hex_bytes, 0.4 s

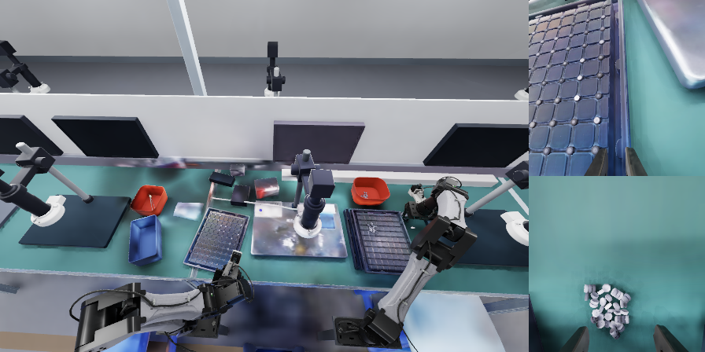R 641 858 444, 0 98 18, 99 1 -10, 51. L -136 867 241, 6 59 80, 94 22 -24, 15. Camera 890, -1 78 62, 100 1 0

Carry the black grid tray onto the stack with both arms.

7F080189D7FB7B2809765800800800800800800FFF
